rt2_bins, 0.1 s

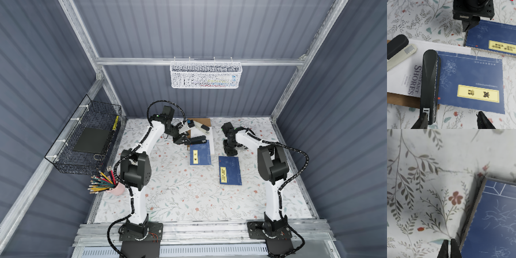R 417 -167 32, 12 0 -99, -99 -9 -12, 0. L 427 81 184, 9 -69 -72, -99 -15 1, 51. Camera -98 55 913, 63 -1 -78, -1 -100 0

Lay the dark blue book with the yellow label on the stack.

0 128 127 131 131 129 130 145 123 123 127 130 128 133 83
